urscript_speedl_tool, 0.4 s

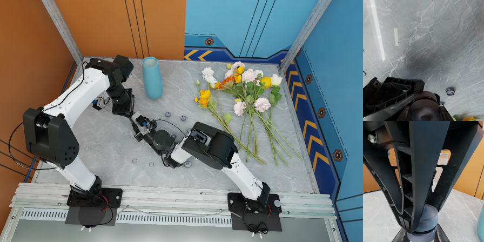R -181 718 440, -69 -13 71, 72 -12 68, 25. L -187 687 441, 15 99 2, -4 -1 100, 29. Camera 837, 2 86 51, 100 -2 0

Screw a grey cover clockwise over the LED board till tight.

speedl(in_tool([-0.002, -0.001, -0.001, 0.00, 0.00, 0.00]), a=5) # right
rq_move(255) # right
speedl(in_tool([0.000, -0.001, 0.002, -0.01, 0.01, 0.29]), a=5) # left
rq_move(191) # left
